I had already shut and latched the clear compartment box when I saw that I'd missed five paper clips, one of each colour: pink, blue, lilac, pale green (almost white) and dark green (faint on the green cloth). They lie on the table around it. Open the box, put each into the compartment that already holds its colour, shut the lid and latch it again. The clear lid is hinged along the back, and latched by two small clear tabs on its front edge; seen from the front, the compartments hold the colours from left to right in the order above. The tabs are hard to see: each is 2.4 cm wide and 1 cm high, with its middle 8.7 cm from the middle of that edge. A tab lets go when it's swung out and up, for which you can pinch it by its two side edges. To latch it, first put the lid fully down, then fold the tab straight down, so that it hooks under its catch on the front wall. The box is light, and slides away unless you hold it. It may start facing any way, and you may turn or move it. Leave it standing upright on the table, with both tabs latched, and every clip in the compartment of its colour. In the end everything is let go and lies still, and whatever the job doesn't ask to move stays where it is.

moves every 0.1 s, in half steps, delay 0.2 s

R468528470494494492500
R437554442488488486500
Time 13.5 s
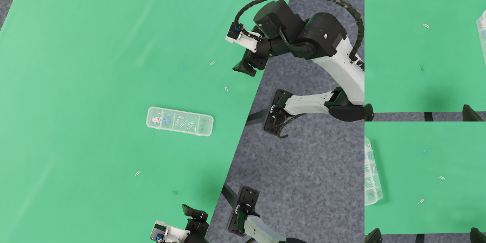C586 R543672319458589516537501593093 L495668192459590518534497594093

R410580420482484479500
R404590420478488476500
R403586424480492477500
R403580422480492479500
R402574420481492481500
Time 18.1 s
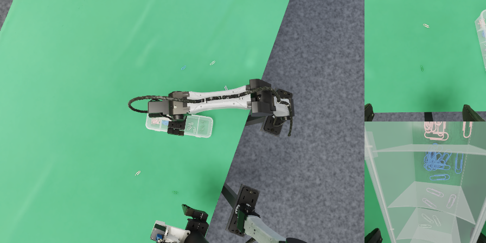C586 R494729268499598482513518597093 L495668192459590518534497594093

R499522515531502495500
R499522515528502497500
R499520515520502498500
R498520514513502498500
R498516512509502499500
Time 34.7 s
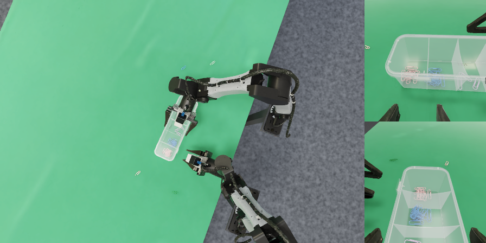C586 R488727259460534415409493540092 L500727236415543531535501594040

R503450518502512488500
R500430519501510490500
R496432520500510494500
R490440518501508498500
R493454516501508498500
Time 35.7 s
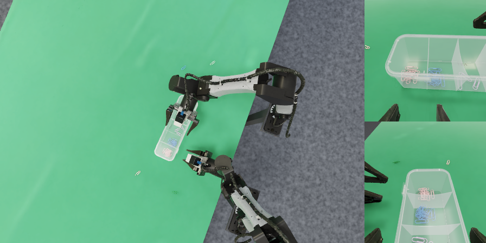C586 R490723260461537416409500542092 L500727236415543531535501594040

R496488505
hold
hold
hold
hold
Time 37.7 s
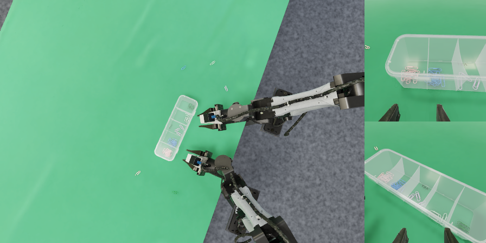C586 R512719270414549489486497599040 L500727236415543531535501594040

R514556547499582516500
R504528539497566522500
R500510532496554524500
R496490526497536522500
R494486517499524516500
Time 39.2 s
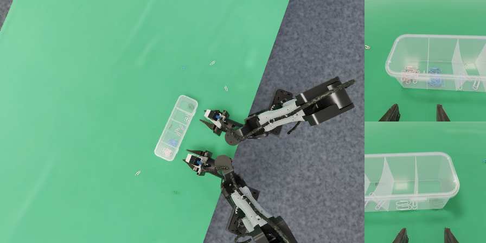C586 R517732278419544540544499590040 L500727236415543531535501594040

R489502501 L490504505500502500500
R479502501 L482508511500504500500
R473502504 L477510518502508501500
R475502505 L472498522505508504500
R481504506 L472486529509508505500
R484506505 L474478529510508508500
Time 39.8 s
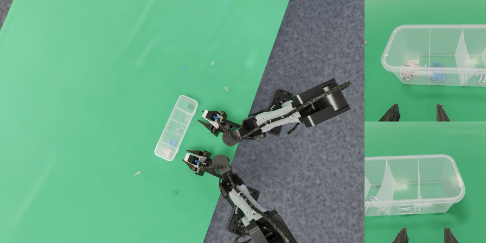C586 R514732278420543541545499589040 L499731236417547531536503593040

R484504505 L474476527508506507500
R484502505 L478478522506504506500
R486502504 L479480520506502506500
R489502503 L482482517507502504500
R491504503 L483484513505502504500
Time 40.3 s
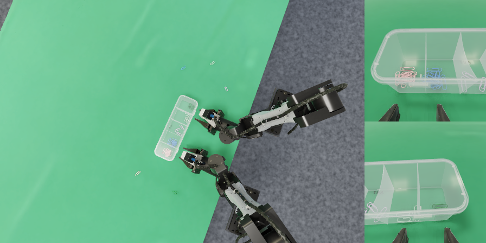C586 R512732279420543541545499589040 L496732238418546533539502592040

R491504501 L483482513505502504500
R491504501 L483482513504502506500
R493504502 L486482512504502506500
R495502503 L486484510504500506500
R495502503 L486482512505500504500
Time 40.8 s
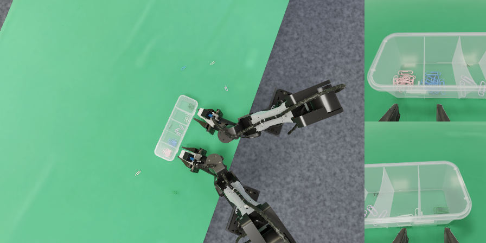C586 R510732280419543541545500589040 L495731239418546534539502592040

R496502501 L486484510505500504500
R496504501 L486484510505500504500
R497504501 L489486509
L489486509
L491488508
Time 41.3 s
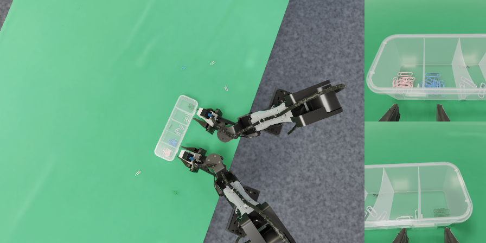C586 R510732280419544540544499590040 L494731239418545534539501592040

L494492504
L499496502
hold
hold
hold
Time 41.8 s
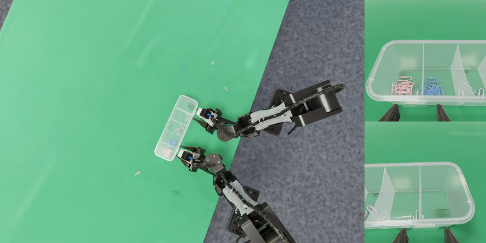C586 R510733280419544539543499590040 L493730240417544535539501592040

hold
R502500501502502501478 L500500500500500500478
R502500501502502501478 L500500500500500500478
R502500501500502500488 L500500500500500500488
R502500501500502500495 L501500503500502500495
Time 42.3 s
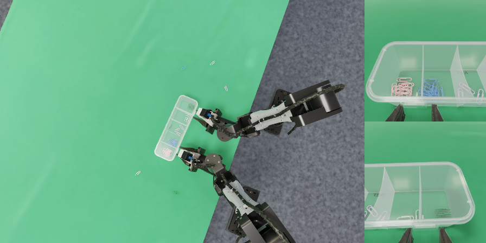C586 R510733280419544539543499590030 L493729240417543535539500592030

R502500501500502500495 L501500503500502500495
R502500501500500500495 L501500503500502500495
R501500503500502500505 L501500503500502500505
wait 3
R502500501494500487500 L502500501495500488500
R504500501487500475500 L504500499489500475500
R508498496481498460500 L507500498482500458500
R511500493476496450500 L513502494477500448500
R516506489471496440500 L519508487474498439500
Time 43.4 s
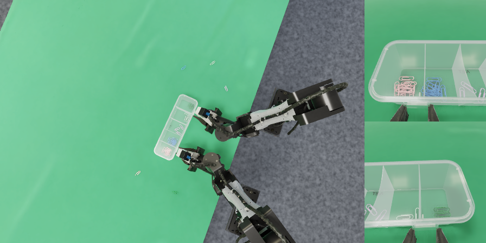C586 R510732280421547540545499589023 L492729241418546535539501592023

R524514485467494434500 L526516483472498432500
R531518483464494429500 L534518480469498427500
R536518480462494429500 L539518477468498424500
R538518479460494428500 L543520476468498424500
R542518476460494428500 L548520476468498424500
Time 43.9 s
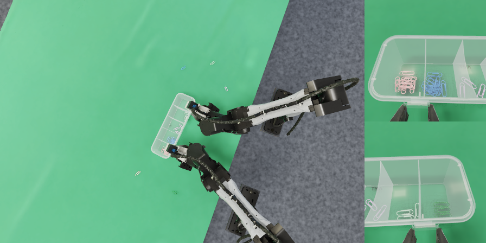C586 R508728281442575532546498589023 L489724242438574526540502592023

R543508476462494431500 L549510472469496427500
R542496476462494435500 L549498472470496429500
R537482476463494440500 L545482473473496434500
R532470479464494442500 L542470476474496437500
R528464480467496447500 L537466476475496441500
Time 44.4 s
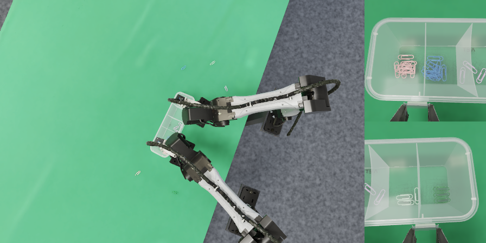C586 R509726281472594518545496589023 L489723243469594512541502591023

R525462481468496450500 L535464478478496444500
R525468481470496457500 L535468478481496450500
R525472483473496462500 L535472478481496454500
R530484480476496471500 L542484476485496463500
R532494479480496477500 L544492474488494471500
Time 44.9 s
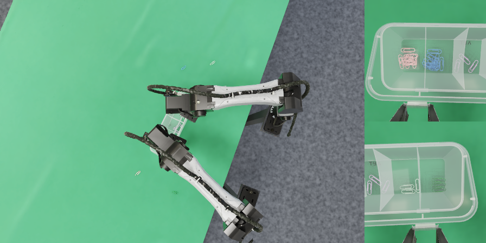C586 R506717282495600507544495590023 L486715244491600502541502591023

R533500477482498484500 L544498474491494476500
R525500481485498487500 L536498480494494481500
R518500483486498491500 L529498482494494485500
R514500483488498492500 L525498483494494485500
R509500486489498494500 L520498485495494490500
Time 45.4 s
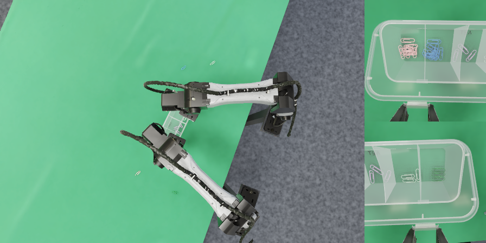C586 R509716282503600503544496590023 L488713244500600499541501591023

R504500489492498498500 L514498488496496492500
R503500490494500498500 L509500490497496495500
R501500492 L506500494
R498500493 L504500495
R497500497
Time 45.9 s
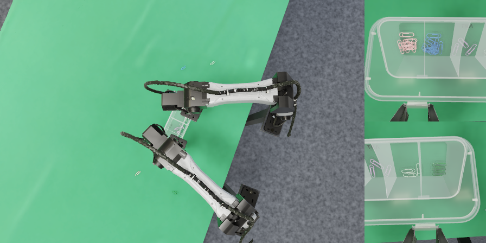C586 R510715281506600500542497591023 L490713242504600498540500592023

R497500497
R496500499
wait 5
R499500502 L499500497
L499500497499500502521
L499500497500500500521
L499500497499502502513
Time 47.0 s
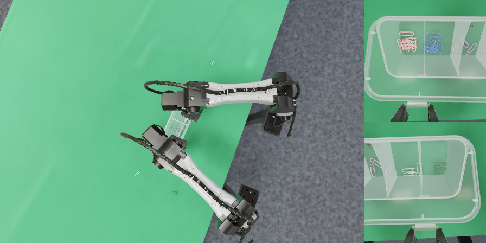C586 R511715280507600498542499591023 L490713242505600497539500592027

L497500497
R503500503 L495500496
R503500503 L494496498
R503500503 L499496497
R503500503 L504496495
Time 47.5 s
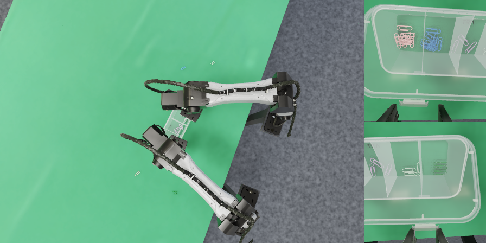C586 R510715280507600497545499589023 L491714242506600498538500593043

R503500503 L518496489503502511500
R503500503 L530492485508502521500
R503500503 L530488499515502537490
R503500503 L515488524522502549490
R501500503 L505496544524502554484
R501500504 L497504549526498557489
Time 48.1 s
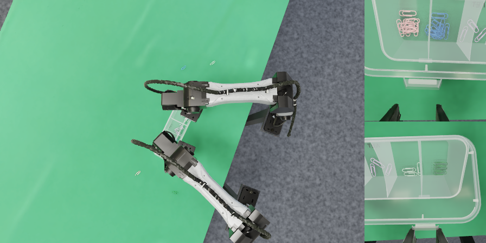C586 R510715280507600497543500590023 L498715237500600499539501592036

R501500504 L490506549526496557484
L486500550527494559490
R501500503502500501517 L474492555529494560490
R501500503500500500516 L467490557531494561495
R504500499500500500511 L454488558533492561500
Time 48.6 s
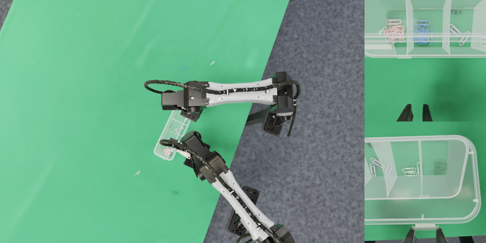C586 R510715280506600497543500590026 L505720242473596510542502591012

R509498499 L445486558533492561500
R530498491 L428480559527492547500
R547492484 L414472558522494535500
R564486491502502507494 L422462552515496524500
R563478500505502516494 L439460539509498518500
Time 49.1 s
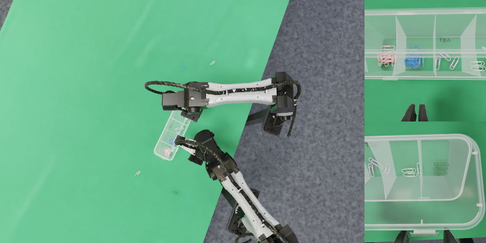C586 R512718280508600497542499591039 L501723248449583521541502591007

R564478517509504524489 L452450531506500513500
R561482532512504529492 L457448528505500512500
R533488528510504522495 L455454523501500509500
R506490519507502517500 L455464521
R486494512505502510500 L455472521
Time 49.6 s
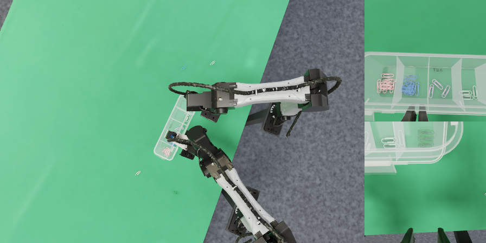C586 R529716281501600500542500591026 L492716254443578525539499592007

R491498508504502506500 L453476522
R498498508 L457484524
R500498506 L459490522
R503498505 L469494519
R503498505 L473496519
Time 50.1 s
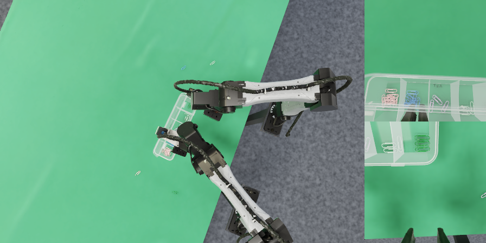C586 R528715282495600501542501591026 L484710256441577524538499593007

R503498503 L475496519
L472496520
L475496519
L475496519
L475498519
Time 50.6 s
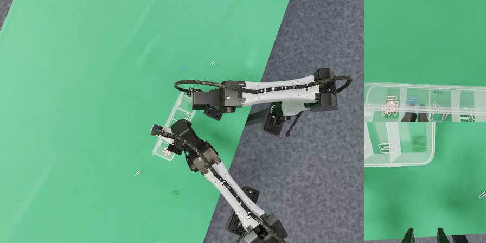C586 R528716283496600503543499590026 L480710258442578524538500593007

L477498518
L482498515
L487498515
L487498513
L488498511
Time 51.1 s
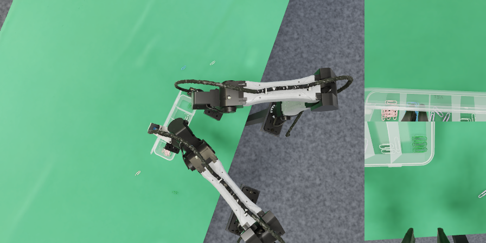C586 R528715283495600503543500590026 L478710259442578524538500592007

L493498508
L494496506
L496496505
L497496503
L497496503
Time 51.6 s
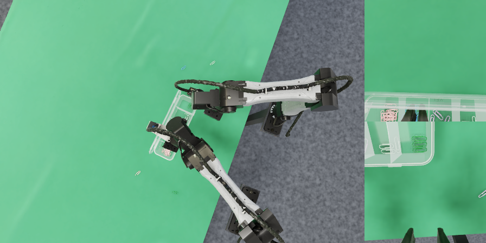C586 R528715283495600503543500590026 L477710260442578524539501592007

L499498504
L499498502
hold
hold
hold
